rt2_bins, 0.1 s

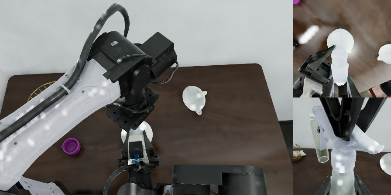R 187 39 111, 99 11 -4, 11 -99 2, 36. L 193 34 196, -1 -4 -100, 77 -63 2, 20. Camera 3 1 720, 43 2 -90, 1 -100 -1

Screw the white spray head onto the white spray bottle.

0 128 128 128 128 128 128 186 128 128 125 128 128 134 230
